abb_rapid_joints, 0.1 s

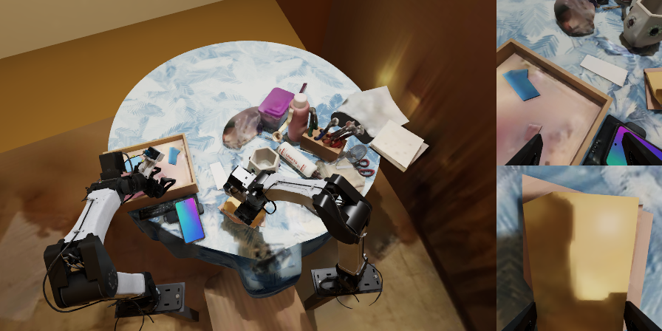R joints 48 108 72 -42 -2 -2, 253 -23 31, 11 17 -98, 77 -64 -2, 80. L joints 8 81 53 -26 39 37, 357 251 148, 54 -56 -63, -70 -72 4, 74. Camera -139 -7 942, 54 -3 -84, -9 -100 -2
T_ROB_R: MoveAbsJ [47.8,108.4,71.6,-42.1,-1.5,-2.1], vmax, fine, tool0;
T_ROB_R: g_MoveTo 80.0;
T_ROB_L: MoveAbsJ [7.7,81.3,53.4,-26.1,38.9,37.4], vmax, fine, tool0;
T_ROB_L: g_MoveTo 74.1;

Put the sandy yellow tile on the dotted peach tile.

T_ROB_R: MoveAbsJ [47.9,107.8,70.2,-40.7,-0.6,-1.7], vmax, fine, tool0;
T_ROB_R: g_MoveTo 94.6;
T_ROB_L: g_MoveTo 73.3;
